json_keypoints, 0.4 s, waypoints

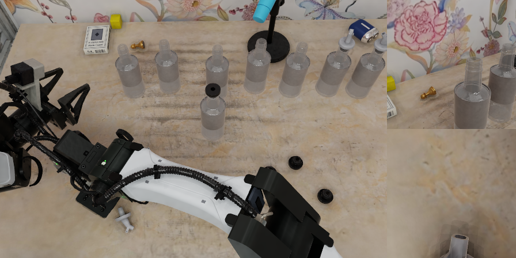R 257 229 17, 19 37 -91, 90 -44 0, 31. L 450 291 146, 83 -55 0, -55 -83 0, 75. Camera -8 0 705, 52 5 -85, 3 -100 -4
{"right": {"points": [234.7, 183.9, 126.1, 234.1, 239.9, 17.0, 280.2, 217.3, 17.2]}, "left": {"points": [349.9, 357.0, 146.4, 423.6, 251.1, 146.3, 476.1, 330.1, 146.4]}}

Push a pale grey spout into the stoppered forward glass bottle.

{"right": {"points": [253.0, 110.6, 241.4, 261.3, 197.4, 157.4, 290.6, 185.8, 154.3]}, "left": {"points": [344.9, 332.2, 146.8, 410.7, 221.0, 147.2, 469.1, 296.6, 147.5]}}
